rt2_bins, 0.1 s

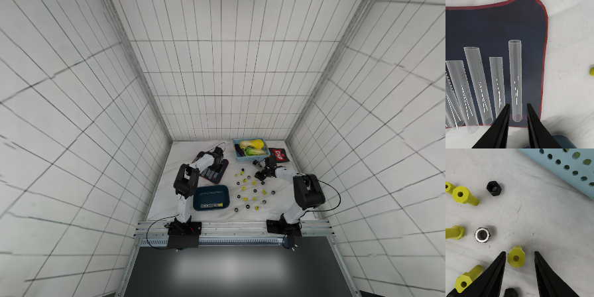R 359 -206 26, 37 31 -88, 64 -76 0, 44. L 385 114 51, 18 -11 -98, -42 -91 2, 24. Camera -126 69 923, 64 0 -76, -1 -100 0

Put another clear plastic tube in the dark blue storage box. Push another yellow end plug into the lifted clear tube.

0 128 128 128 128 128 128 135 128 128 128 128 128 128 190
